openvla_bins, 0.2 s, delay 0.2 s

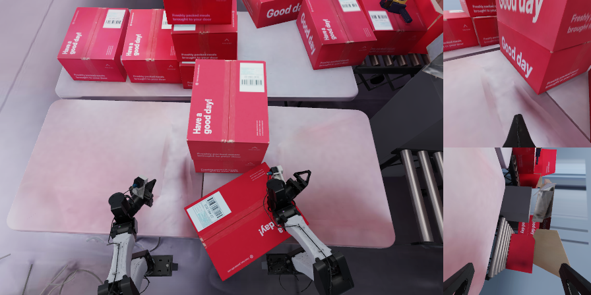R 337 127 1079, 75 -50 44, 14 -53 -83, 94. L -284 144 1096, 47 -64 61, 88 43 -21, 0. Camera 1248, 1 -42 -91

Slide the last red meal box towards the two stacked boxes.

131 127 128 128 130 131 254 128 128 128 128 128 128 0
